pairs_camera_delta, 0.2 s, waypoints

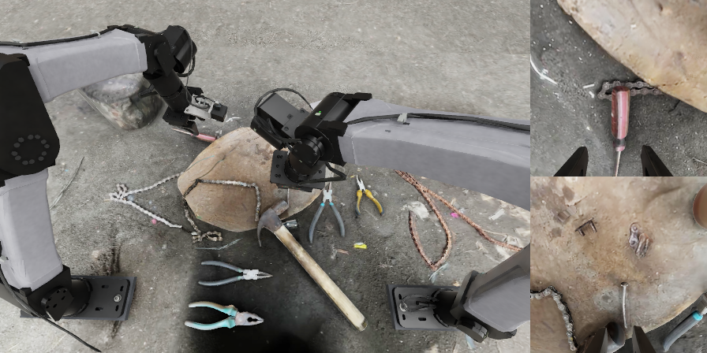R 57 11 534, -7 28 96, 99 13 4, 21. L -181 -141 651, 19 38 90, -30 90 -32, 45. Camera 808, 0 -40 -92

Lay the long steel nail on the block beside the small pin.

R: position x=-1 y=+10 z=+19 rotation rx=-1.9 ry=+1.5 rz=-2.4 grip=-1 | L: position x=+1 y=-1 z=-1 rotation rx=+0.1 ry=+0.4 rz=-0.2 grip=-1
